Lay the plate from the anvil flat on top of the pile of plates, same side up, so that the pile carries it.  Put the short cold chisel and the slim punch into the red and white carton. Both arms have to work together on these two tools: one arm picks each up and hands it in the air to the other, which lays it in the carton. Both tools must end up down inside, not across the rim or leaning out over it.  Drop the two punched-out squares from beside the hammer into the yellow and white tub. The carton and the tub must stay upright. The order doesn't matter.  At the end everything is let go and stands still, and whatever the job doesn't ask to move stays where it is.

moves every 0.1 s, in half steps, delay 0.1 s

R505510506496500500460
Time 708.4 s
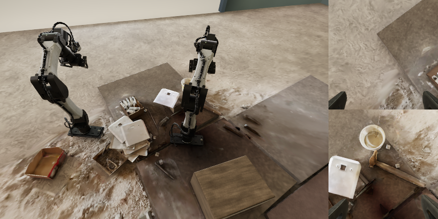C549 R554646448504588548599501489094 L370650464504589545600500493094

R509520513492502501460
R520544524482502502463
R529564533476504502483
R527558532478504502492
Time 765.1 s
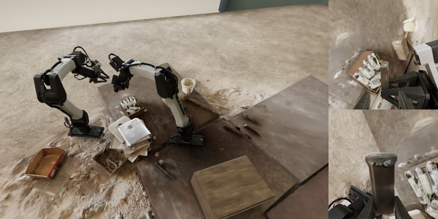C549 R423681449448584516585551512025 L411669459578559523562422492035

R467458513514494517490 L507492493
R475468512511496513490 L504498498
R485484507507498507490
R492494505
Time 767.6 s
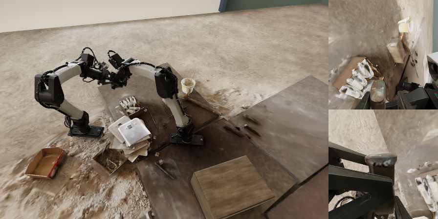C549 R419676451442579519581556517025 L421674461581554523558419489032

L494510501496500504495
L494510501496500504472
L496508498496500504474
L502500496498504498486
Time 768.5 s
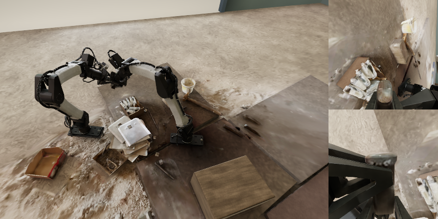C549 R419676451442579520581556517025 L421675461579556524560421490015

hold
hold
hold
hold
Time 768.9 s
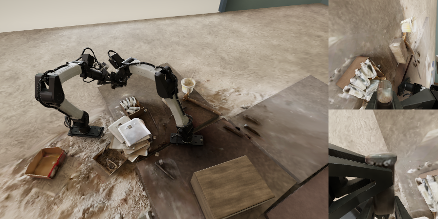C549 R419676451442579519581556516025 L421675461579556523560420490015

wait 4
R500500500502498502514
R500500500500498500514
R500500500500498500512
L504498502
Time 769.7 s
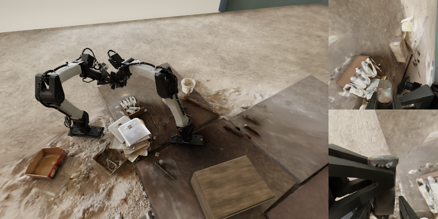C549 R418675451441578519581556518037 L420675461579557522559420490015

L504498502
R504502500 L504496502
R510496499 L504496502
R514488497 L504496502
R531470493 L502496502
R549450487 L502496502
R576444493496508496500 L502496502
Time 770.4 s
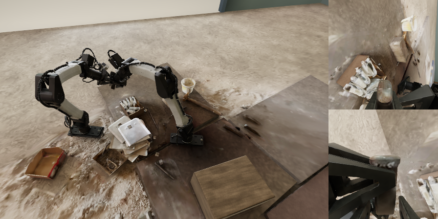C549 R418675451440578519580557519037 L420675461580556522559420490015

R601448505495514490500 L500498504
R599468507493514489500 L497500506
R606504514488518481500 L497500506
R612544514481520472500 L495500509502494504490
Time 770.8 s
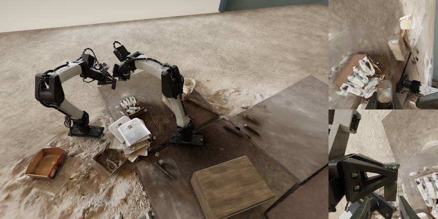C549 R426661455436573526577561518038 L421675460581556520558419490015

R620566515477522466500 L495500509502494504490
R601562503477518468500 L495500509502496504490
R604554498477518470500 L495500509504496504490
R610546496479520470500 L495500509
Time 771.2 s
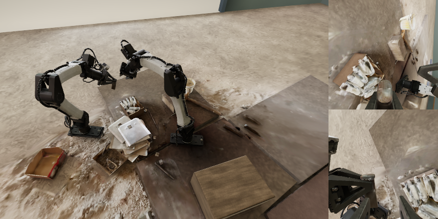C549 R435665462442576528581558509038 L421675460580556520558419491015

R625550501477524468500 L495500509
R610544496479520472500 L497498506
R614546490477520470500 L499496506
R617550483475520470500 L498496504
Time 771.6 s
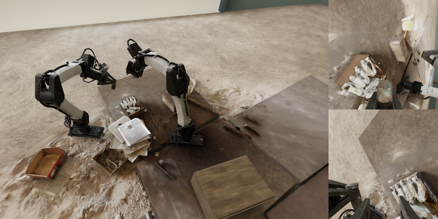C549 R446667467447579531583555500038 L421675460579557521560420492015

R629552486475524468500 L498496502
R613546482475520472500 L500496502
R612544478475520472500
R614546471473520472500
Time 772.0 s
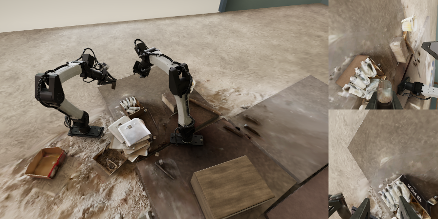C549 R457669471454582533585551491038 L421675461579557522560420491015

R628550470471524471500
R612546468473520472500
R613544461471520473500
R614546455469522473500
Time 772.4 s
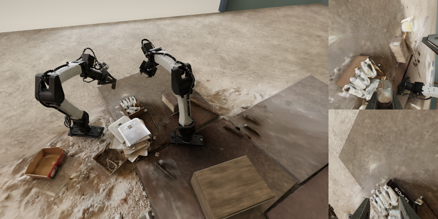C549 R468672475461585535586548481038 L421675461579557522560420490015

R628550454467524471500
R612544452470520475500
R609542446470520475500
R611542440468522475500
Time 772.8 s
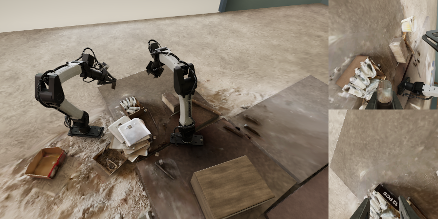C549 R480674476468588535585543471038 L421675461579557523560420490015

R625544436465524473500
R607540438468522475500
R606542432466522477500
R607544424464522477500
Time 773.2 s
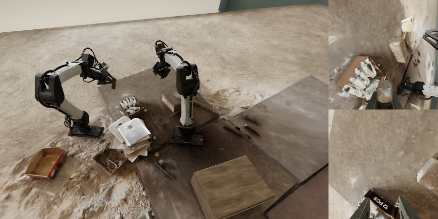C549 R492676476475590534584538461038 L421675461579557523560420490015

R621546419460526478500
R601538424462522479500
R597536417462520479500
R598538407460520480500
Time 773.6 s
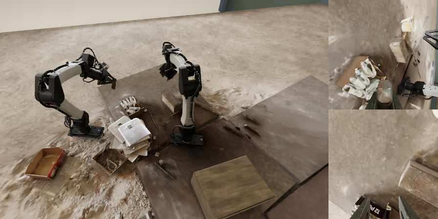C549 R505679475481593532580533450038 L421675461579557523560420490015

R609542398458524480500
R596536407460522482500
R589534401458522482500
R589536393456522484500
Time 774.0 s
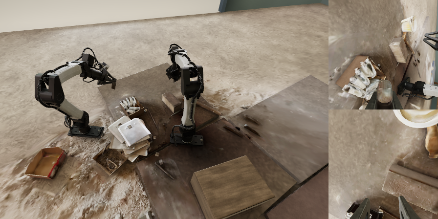C549 R516681472488595529575528441038 L421675461579557523560420490015

R600538382454526484500
R582532392457522486500
R576532387457520488500
R573536381453520488500
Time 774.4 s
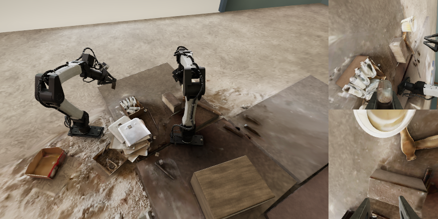C549 R527684467493597524569522431038 L421675461579557523560420490015

R581542372451524490500
R571558373449522495500
R553572375446518501500
R532568385448512505500
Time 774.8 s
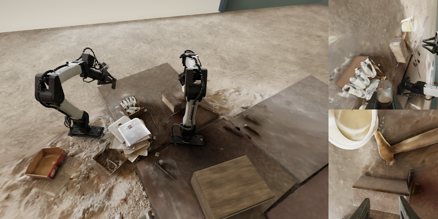C549 R538689461496598517561516422038 L421675461579557523560420490015

R515566402455506508500
R500564414457504512500
R493566420457502514500
R489564427459502514500
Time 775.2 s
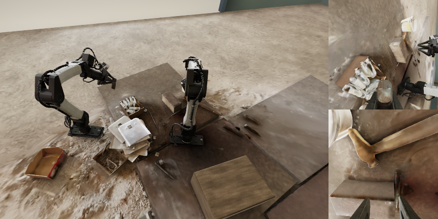C549 R542696455495599509558510419038 L421675461579557523560420490015

R489558429461502514500
R491550428463502511500
R492542430463502511500
R491542428463502511500
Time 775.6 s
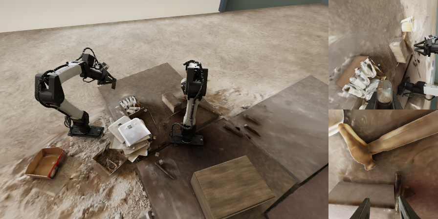C549 R541701455491599506558510419038 L421675461579557523560420490015

R491544426461502512500
R491544423461502510500
R491540425461502510500
R491532425463502507500
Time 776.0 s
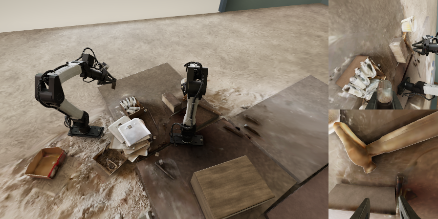C549 R541705455488599505559511420038 L421675461579557523560420490015

R491528425463504507500
R493524422463504507500
R493524422462504505500
R493524422462504505500
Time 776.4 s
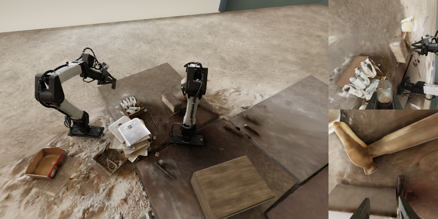C549 R541705455487599505559512420038 L421675461579557523560420490015

R493524422462504505500
R493520426464504505500
R494510434468502505500
R493500444474502504500
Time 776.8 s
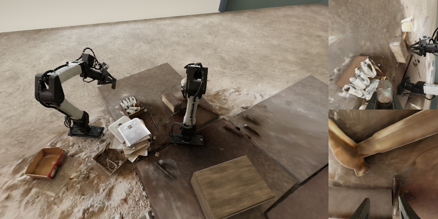C549 R541708452487599499558507419038 L421675461579557523560420490015

R494496452478502504500
R494496460482500504500
R495498470486500501500
R496498478490500501500
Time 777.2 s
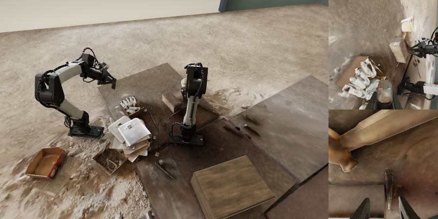C549 R540709448485599493558502418038 L421675461579557523560420490015

R497498488
R497500494
hold
hold
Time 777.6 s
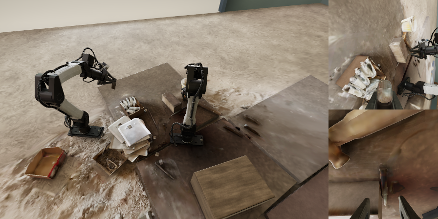C549 R540708446485598489558500418038 L421675461579557523560420490015

L496500500
L487502507500496502490
L473504515500490502490
L456508524501484506490
L435512534499476508490
L419516538499472512490
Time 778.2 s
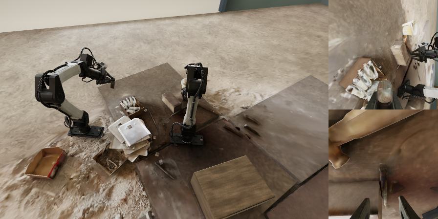C549 R540708446485598489557500418038 L417675463578557527560420493015

L401522541499466516490
L383528539498462520490
L367530534496458522490
L352534528494454525490
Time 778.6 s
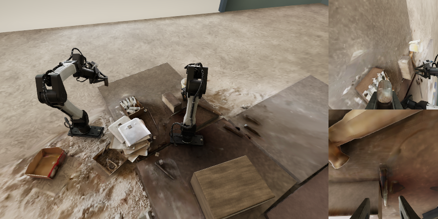C549 R540708446485598489557500418038 L402676470568560542564423505015

L341536517490452525490
L330538504488450525490
L320540486484448526490
L312542469480446526490
